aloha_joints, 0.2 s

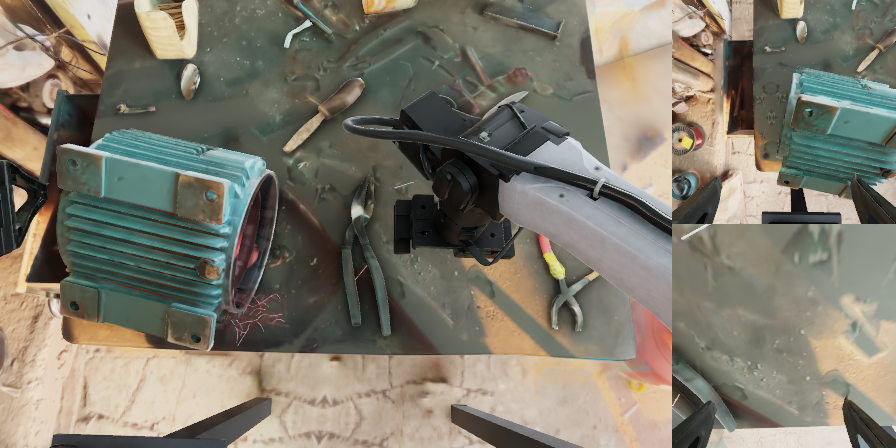R joints 37 121 96 -69 -2 38, 301 -68 56, -9 0 -100, -1 -100 0, 91. L joints 12 78 98 -84 5 12, 278 354 306, 46 1 -89, -1 -100 -2, 92. Camera 155 52 658, 28 3 -96, 2 -100 -2
[0.208, 1.362, 1.712, -1.459, 0.093, 0.201, 1.00, 0.653, 2.111, 1.668, -1.206, -0.038, 0.667, 0.99]

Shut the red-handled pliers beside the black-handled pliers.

[0.208, 1.362, 1.712, -1.459, 0.093, 0.201, 1.00, 0.558, 1.995, 1.516, -1.163, -0.065, 0.666, 1.00]
